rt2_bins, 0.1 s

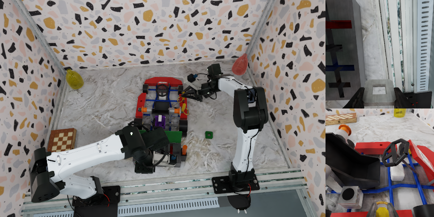R 429 -125 112, 11 90 -41, 99 -13 -2, 14. L 68 59 147, -5 -15 -99, -99 14 2, 36. Camera -157 17 910, 54 -3 -84, -8 -100 -2

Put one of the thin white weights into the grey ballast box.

0 128 128 128 128 128 128 255 136 124 124 128 128 129 187
